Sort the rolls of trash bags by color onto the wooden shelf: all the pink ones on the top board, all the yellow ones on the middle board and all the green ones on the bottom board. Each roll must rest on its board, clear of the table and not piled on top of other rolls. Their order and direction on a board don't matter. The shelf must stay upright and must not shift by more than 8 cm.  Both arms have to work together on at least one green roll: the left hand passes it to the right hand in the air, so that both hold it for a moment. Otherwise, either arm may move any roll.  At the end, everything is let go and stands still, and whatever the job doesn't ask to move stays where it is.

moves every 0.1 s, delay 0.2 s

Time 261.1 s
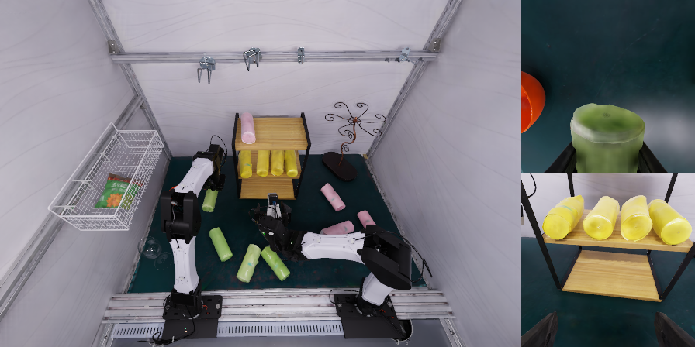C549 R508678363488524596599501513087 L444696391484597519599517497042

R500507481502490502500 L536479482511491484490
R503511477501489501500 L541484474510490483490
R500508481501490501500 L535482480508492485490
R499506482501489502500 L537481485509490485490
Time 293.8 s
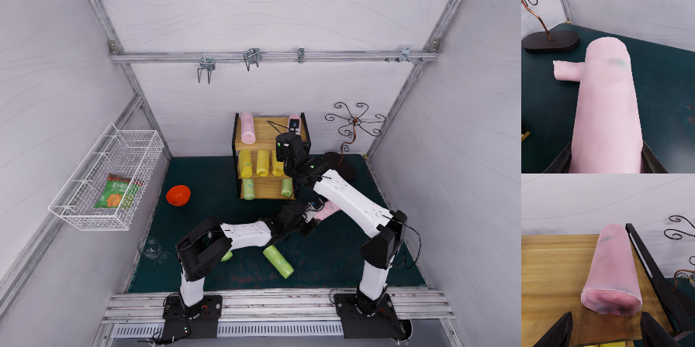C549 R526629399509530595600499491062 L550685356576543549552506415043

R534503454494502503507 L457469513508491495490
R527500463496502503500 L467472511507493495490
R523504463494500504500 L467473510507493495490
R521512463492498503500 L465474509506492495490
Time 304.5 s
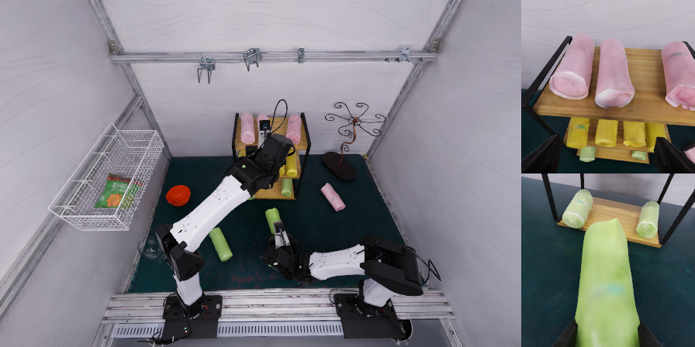C549 R514702348487542590598493517041 L501621386495535593600498506079

R497491528510516507490 L499506488497501502500
R499490524510514506490 L499507489497501502500
R499492524510514506490 L499506490497501502500
R502493521509513505490 L499506490497501502500
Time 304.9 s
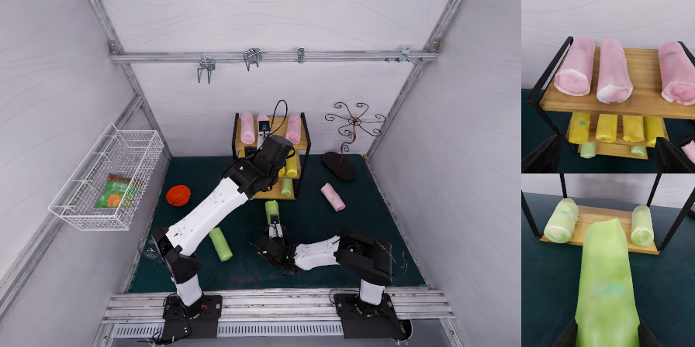C549 R511704358497537593600496505040 L501620383496535593600498505079

R502492517508512504490 L499507491497501502500
R502490514508510504490 L500507492497501502500
R502490512508509504490 L500507493497501502500
R504492511507509503490 L500507493497501501500
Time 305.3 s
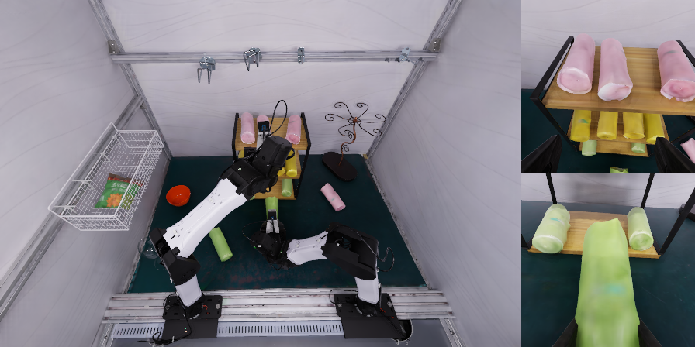C549 R510706363503535594600497498040 L501619381496536593600499505079

R503493511507509503490 L500506493497501501500
R502492511507509503490 L501506492
R503491509507508503490 L501506493
R504490506507507503490 L501505493
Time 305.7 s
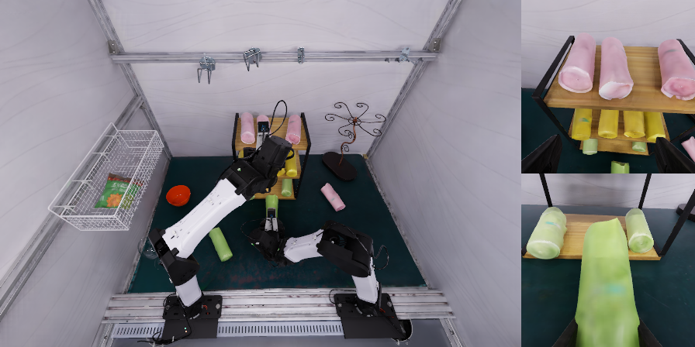C549 R510707366505533594600498495040 L500620381496536593600499505079

R505489504506507502490 L501506494
R504489503506507502490 L501505495
R504489502506506502490 L501505496
R505491502505506501490 L500505498
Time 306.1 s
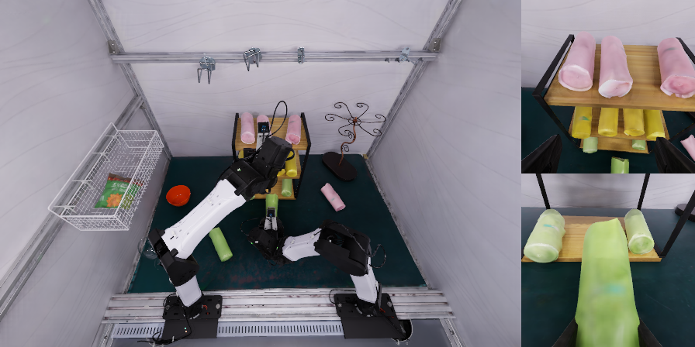C549 R509706367506533594600499494040 L500620380497537593600499504079

R505493501504505500490 L500504499
R503494501504504501490 L501503499
R502497500502502500490
hold
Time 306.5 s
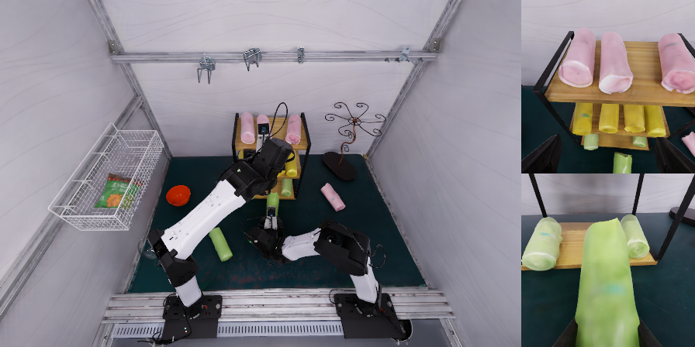C549 R510704367510529595599501489040 L500621379496538592600500504079

hold
hold
hold
R501500514500500500490 L495510494499498501500
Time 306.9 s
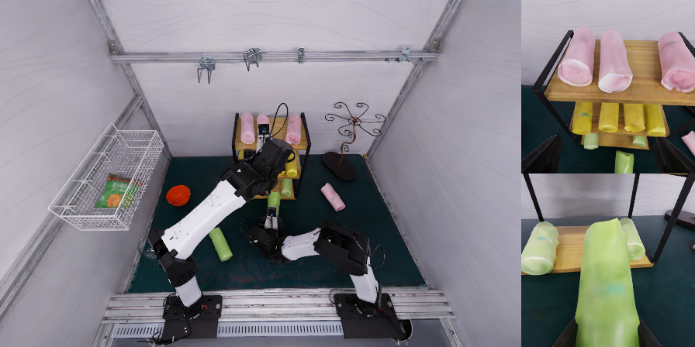C549 R511704367512528595599500488040 L500621379496538592600500504079

R504499529499501500490 L490521488498495503500
R503499528 L491517489498495502500
R501499534 L490514490499494502500
R497500535499496500490 L488514491500493501500
R495502538498495500490 L486518489499493503500
